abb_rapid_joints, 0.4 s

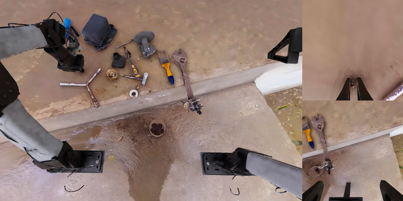R joints -13 77 98 -85 -6 -11, 273 -345 531, 45 1 -89, -1 -100 -1, 90. L joints 9 117 83 -47 1 7, 411 361 257, 16 1 -99, 4 -100 0, 12. Camera 44 2 786, 37 1 -93, 2 -100 -1
T_ROB_R: MoveAbsJ [-13.1,77.3,97.8,-84.5,-6.4,-11.3], vmax, fine, tool0;
T_ROB_R: g_MoveTo 90.3;
T_ROB_L: MoveAbsJ [8.7,117.0,83.4,-47.1,0.9,6.7], vmax, fine, tool0;
T_ROB_L: g_MoveTo 12.5;

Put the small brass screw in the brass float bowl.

T_ROB_R: g_MoveTo 90.8;
T_ROB_L: MoveAbsJ [8.9,119.3,83.2,-47.3,0.9,6.7], vmax, fine, tool0;
T_ROB_L: g_MoveTo 0.4;
